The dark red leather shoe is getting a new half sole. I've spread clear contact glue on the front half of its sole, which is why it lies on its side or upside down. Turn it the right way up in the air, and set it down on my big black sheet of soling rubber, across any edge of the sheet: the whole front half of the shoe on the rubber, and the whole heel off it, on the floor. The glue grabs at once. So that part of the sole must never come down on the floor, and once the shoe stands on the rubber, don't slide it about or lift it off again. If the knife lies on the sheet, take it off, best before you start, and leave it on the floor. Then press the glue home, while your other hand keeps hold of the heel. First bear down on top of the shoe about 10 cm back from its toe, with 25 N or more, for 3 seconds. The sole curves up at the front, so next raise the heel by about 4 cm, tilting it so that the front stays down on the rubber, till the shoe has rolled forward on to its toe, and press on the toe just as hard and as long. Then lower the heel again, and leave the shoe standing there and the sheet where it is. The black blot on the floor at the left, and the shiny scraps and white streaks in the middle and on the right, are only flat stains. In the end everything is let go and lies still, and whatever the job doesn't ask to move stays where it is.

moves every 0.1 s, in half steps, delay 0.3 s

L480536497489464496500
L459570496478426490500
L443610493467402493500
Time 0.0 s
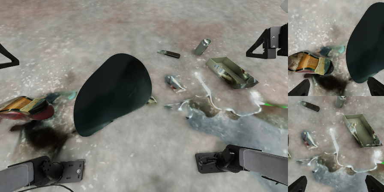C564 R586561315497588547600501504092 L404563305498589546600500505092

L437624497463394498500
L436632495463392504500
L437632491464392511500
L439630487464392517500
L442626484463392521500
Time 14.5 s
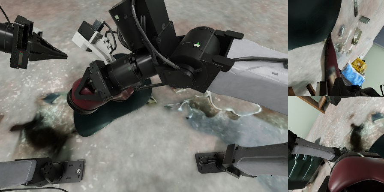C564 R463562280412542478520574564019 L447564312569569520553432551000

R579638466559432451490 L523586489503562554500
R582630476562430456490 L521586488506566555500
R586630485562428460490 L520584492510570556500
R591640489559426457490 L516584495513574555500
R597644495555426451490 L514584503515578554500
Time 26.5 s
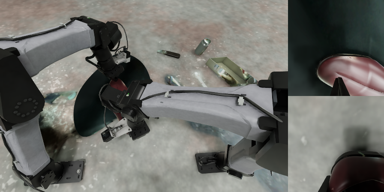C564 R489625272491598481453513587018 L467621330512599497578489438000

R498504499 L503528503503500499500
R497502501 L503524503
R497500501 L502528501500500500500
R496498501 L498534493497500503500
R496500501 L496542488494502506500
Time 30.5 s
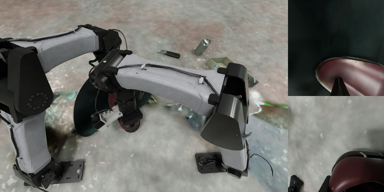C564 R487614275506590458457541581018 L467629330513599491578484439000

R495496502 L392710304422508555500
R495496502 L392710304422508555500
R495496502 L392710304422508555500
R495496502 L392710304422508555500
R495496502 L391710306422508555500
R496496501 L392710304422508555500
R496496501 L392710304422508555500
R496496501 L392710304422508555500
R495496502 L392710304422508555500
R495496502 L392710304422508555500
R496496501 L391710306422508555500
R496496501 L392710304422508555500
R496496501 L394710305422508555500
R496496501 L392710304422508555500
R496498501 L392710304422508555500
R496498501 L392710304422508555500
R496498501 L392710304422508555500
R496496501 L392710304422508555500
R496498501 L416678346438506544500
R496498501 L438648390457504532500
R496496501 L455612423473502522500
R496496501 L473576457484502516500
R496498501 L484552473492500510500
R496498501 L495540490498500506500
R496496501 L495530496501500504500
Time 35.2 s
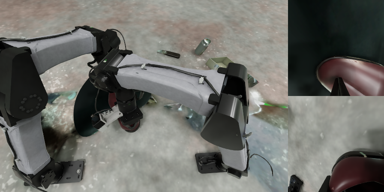C564 R487614275506591458457540581018 L466629330515599495578485439000

R487540500525506519490 L485546459486500516500
R489542496526508517490 L488542462486500516500
R487540495525508515490 L489534464488500515500
R487538494521508512490 L491526470491500514500
R488532492518508508490 L494522475494500513500
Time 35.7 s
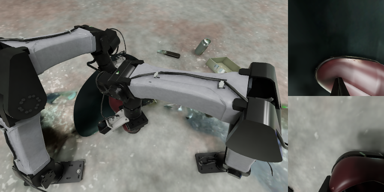C564 R490619274499594466452529583018 L467628330516599494578484439000

R491530490514508507490 L495516477496500511500
R491528490511508504490 L495510484499500510500
R491526489509508503490 L498502489501500509500
R491522489508508501490 L498504489501498509500
R493522491508506501490 L498504489501498509500
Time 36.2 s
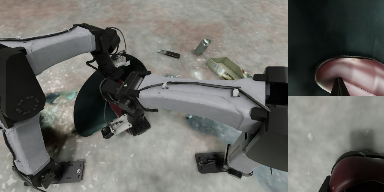C564 R490623273494596473451520585018 L467626329516599494577484438000

R493520491506506500490 L498506489501498509500
R493520491506506502490 L498506489501498509500
R493520491506506502490 L498506489501498509500
R494518494504506501490 L498508489499500508500
R498514495 L495510490498500506500
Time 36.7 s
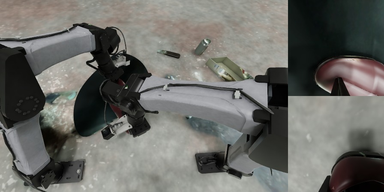C564 R490623272493597475451518585018 L467626329516599495577484439000

R499510497 L494512492
R499508497 L495512490
R501508498 L495512490
R501508498 L495512490
R501506498 L495512490
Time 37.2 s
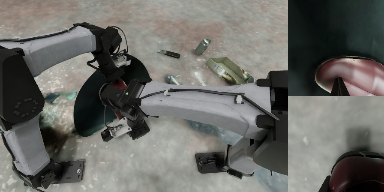C564 R489625272492597479453515587017 L468625329514599496578487438000

R501506498 L493512489
R501506498 L493512489
R501506498 L493512489
R501506498 L493512489
R501506498 L493512489
R501506498 L493512489
R501506498 L493512489495500502500
R500506500 L498504495497500501500
R498506499 L502496501501500498500
R498506499 L499474496
R498506499 L499452489
R498506499 L511440457500498500500
R498506499 L524428426502496501500
R504504499 L536440407505498498500
R507506498 L544456409508500494500
R507504498 L530482449509498493500
R507504498 L524498491511496491500
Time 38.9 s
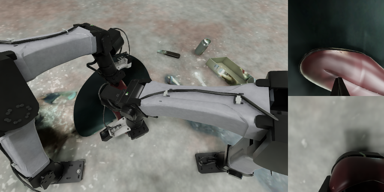C564 R488625272490597479453514587017 L470622321511599494578488439000

R507504498 L517502519514494490500
R507504498 L515502524514496490500
R507504498 L509510516508498494500
R505504498 L504520508503500499500
R505504498 L495536496494500504500
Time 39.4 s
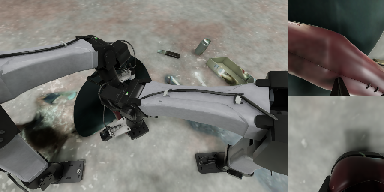C564 R488625272490597479453514587017 L472622307509599491578487439000

R507504498 L486552485488500511500
R507504498 L479566474482502515500
R507504498 L472580465478502520500
R507504498 L471584462476502519500
R507504498 L469584460476502521500
R507504498 L469584462476502521500
R507504498 L469584462476502521500
R506504500498500495540 L469582462476502519500
R506504502498500495540 L471582462476502519500
R506502502498500495540 L471582462476502519500
R515496499496502492530 L471582462476502519500
R515488499498494493523 L471582462476502519500
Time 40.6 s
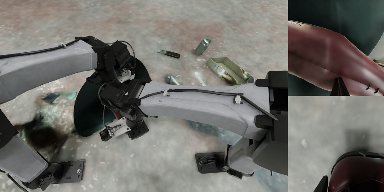C564 R487625272489597479452514587041 L472623307509599492578488439000

R513482506503486497510 L471582462476502519500
R514452509507486498500 L471582462476502519500
R521420505505486498500 L471582462476502519500
R522386499503492499500 L471582462476502519500
R530366487 L471582462476502519500
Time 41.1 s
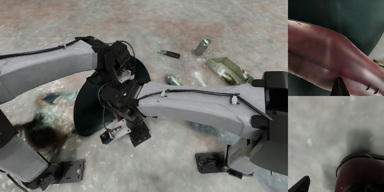C564 R489625270492597476448517584083 L472623307509599492578488439000

R539370478499498497500 L471582462476502519500
R553382468498500493500 L471582462476502519500
R578422457492502480500 L478572471482502515500
R583456455488502473500 L486562480486502510500
R583474457487502470500 L498538499495500502500
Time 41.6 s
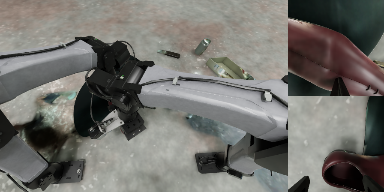C564 R482611275483597482443505582084 L472623307509599492578488439000

R579476460488502473500 L511512517504500495500
R575476460488502473500 L514486520507500492500
R574476462488502475500 L514464522510500491500
R571478465489502475500 L501428522507500492500
R564482469489504477500 L492392523504502495500
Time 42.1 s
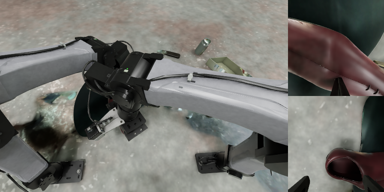C564 R482604274480597483442503582084 L472623307509599492578488439000

R556494473489504477500 L490364537509500493500
R548504478491504478500 L483358543511500491500
R539508484492502480500 L476402528506500494500
R532506488493502485500 L477442511
R522506491496500488500 L484474499
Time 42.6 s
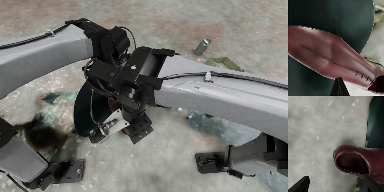C564 R487600271484597482443506582084 L474610311512599496578488439000

R515504494496500492500 L491478501
R507504498 L495478509503504497500
R503504499 L496480511504502495500
R499504502 L499486510504502495500
R497504501 L501492504
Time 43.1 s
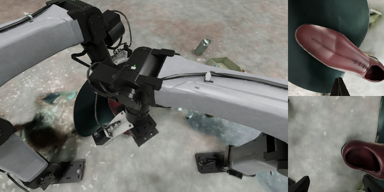C564 R491600270490597479444512582084 L471602313512599496578488439000

R497504501 L504494501
R497504501 L506494500
R497504501 L504496499
R497504501 L504496499
R497504501 L504496499
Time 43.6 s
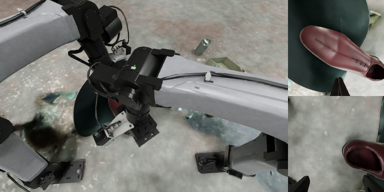C564 R491600269491597478444513582084 L471601314512599497578489438000

R497504501 L504498499
R497504501 L504498499
hold
hold
hold
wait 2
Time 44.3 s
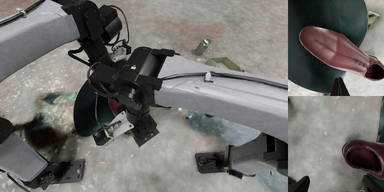C564 R491600269491597478444513582084 L471600314513599497577488438000

hold
hold
hold
hold
hold
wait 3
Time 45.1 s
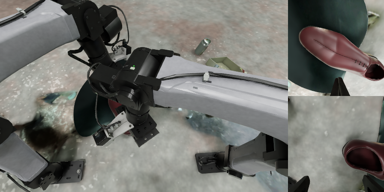C564 R491601269491597478444513582084 L471600314513599497577488438000

done
